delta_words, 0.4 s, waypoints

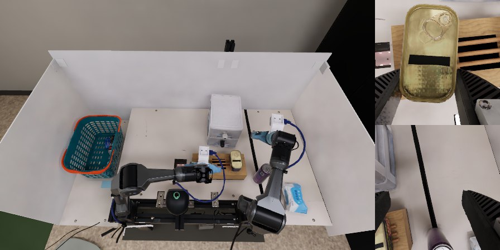R 377 775 462, 19 82 55, 97 -8 -22, 89. L 81 909 374, 11 87 48, 99 -5 -14, 56. Camera 1178, 0 83 56, 100 0 0

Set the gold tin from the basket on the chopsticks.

R right 0 open 1 L left 1 down 8 away 2 ccw 1 tipleft 2 close 41
